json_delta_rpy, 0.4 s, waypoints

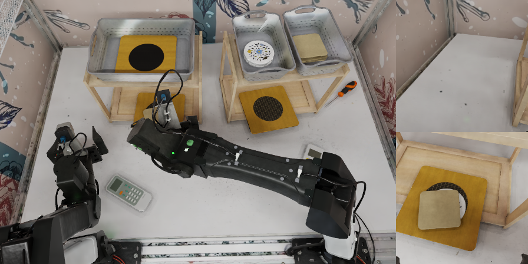R 312 120 170, 77 14 -62, 19 -98 1, 91. L 312 389 109, 92 33 -21, 33 -94 -4, 93. Camera -23 50 808, 44 -1 -90, -2 -100 0

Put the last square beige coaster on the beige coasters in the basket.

{"right": {"position": {"x": 13.1, "y": 34.2, "z": -48.1}, "rotation": {"roll": 0.1, "pitch": 0.0, "yaw": 0.0}, "grip": 0.99}, "left": {"position": {"x": 0.2, "y": -0.1, "z": 0.0}, "rotation": {"roll": 0.0, "pitch": -0.1, "yaw": 0.0}}}
